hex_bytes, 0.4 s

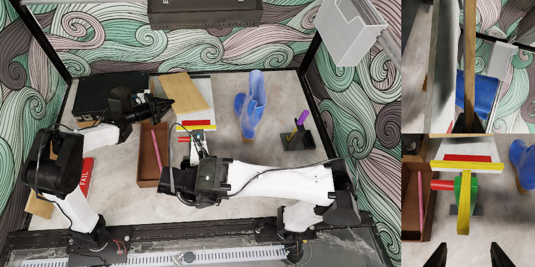R -6 634 296, -4 67 74, 100 -2 7, 45. L -109 668 539, 84 18 50, 5 -96 27, 8. Camera 853, 0 85 52, 100 1 0

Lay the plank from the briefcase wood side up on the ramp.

8008008008008008008418147F17E4813676803FFF
